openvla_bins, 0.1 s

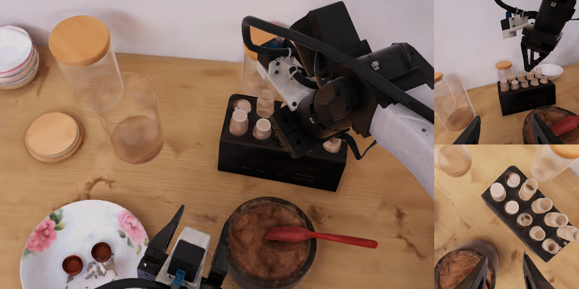R 104 -18 707, -22 17 96, 83 -49 28, 38. L -20 100 633, 35 -83 44, 93 36 -5, 54. Camera 799, 0 -48 -88

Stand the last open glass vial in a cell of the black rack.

128 128 128 128 128 129 105 128 128 128 128 128 128 150
